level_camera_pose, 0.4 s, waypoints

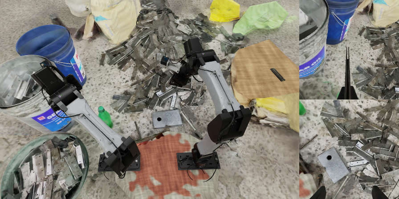R 112 629 527, -39 85 34, 42 -16 89, 61. L -344 552 438, -30 58 76, 84 -21 50, 6. Camera 1030, -1 84 54, 100 1 0
R528657382461585534542484589061 L414638359470558576584479550006

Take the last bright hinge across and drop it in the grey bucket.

R542657378478588541574487566061 L394628355438546564571499570000
